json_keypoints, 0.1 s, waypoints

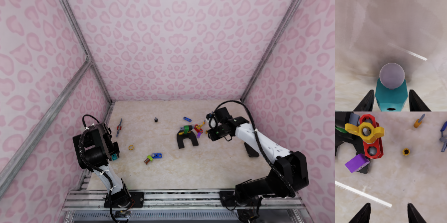R 309 -201 140, 34 11 -93, 40 -91 4, 47. L 228 410 21, -24 -12 -96, 45 -89 0, 47. Camera -133 67 872, 66 0 -75, -1 -100 -1
{"right": {"points": [267.9, -214.1, 252.1, 295.5, -170.3, 138.8, 322.7, -231.8, 141.6]}, "left": {"points": [257.0, 423.9, 136.2, 243.0, 379.9, 20.5, 212.9, 439.8, 20.8]}}

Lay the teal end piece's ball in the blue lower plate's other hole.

{"right": {"points": [269.1, -213.6, 252.7, 296.6, -170.8, 139.2, 323.4, -231.2, 142.1]}, "left": {"points": [257.1, 425.1, 132.7, 243.8, 380.3, 17.1, 213.8, 441.2, 16.9]}}
